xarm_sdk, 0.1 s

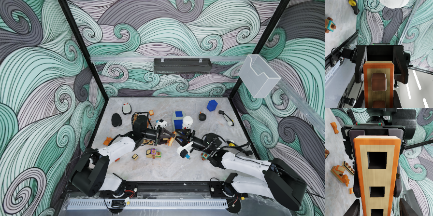R 228 -13 227, 44 90 1, 23 -13 97, 48. L 205 12 232, -19 -98 -8, 24 -13 96, 31. Camera -138 68 869, 66 -1 -75, 0 -100 0
right.set_servo_cartesian([228.1, -13.0, 227.1, 89.2, -15.0, 154.2])
right.set_gripper_position(415)
left.set_servo_cartesian([204.6, 11.7, 232.3, 94.9, 14.7, -9.5])
left.set_gripper_position(269)

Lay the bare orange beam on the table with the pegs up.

right.set_servo_cartesian([222.9, -23.0, 224.0, 90.2, -15.3, 154.4])
right.set_gripper_position(414)
left.set_servo_cartesian([204.5, 11.7, 232.2, 94.8, 14.7, -9.5])
left.set_gripper_position(0)
